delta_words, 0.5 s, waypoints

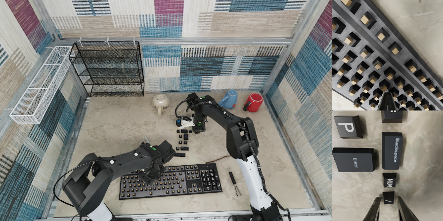R 151 882 571, 1 100 6, 3 -6 100, 25. L -72 870 298, -2 100 -3, 66 3 75, 0. Camera 899, -1 78 63, 100 2 0

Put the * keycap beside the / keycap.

R right 1 up 20 near 3 tipaway 0 close 3 L right 5 down 15 away 4 tipaway 1 tipright 1
